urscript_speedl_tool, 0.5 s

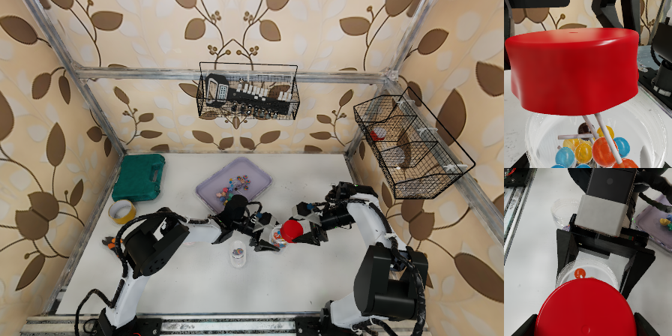R 152 674 312, -82 57 -3, -2 3 100, 67. L 111 746 312, 93 16 -32, -33 -2 -95, 73. Camera 850, 2 77 64, 100 -2 0

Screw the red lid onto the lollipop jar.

speedl(in_tool([-0.001, -0.007, 0.043, 0.01, 0.00, 0.03]), a=5) # right
rq_move(123) # right
speedl(in_tool([0.001, 0.000, 0.000, 0.00, 0.00, 0.00]), a=5) # left
rq_move(112) # left
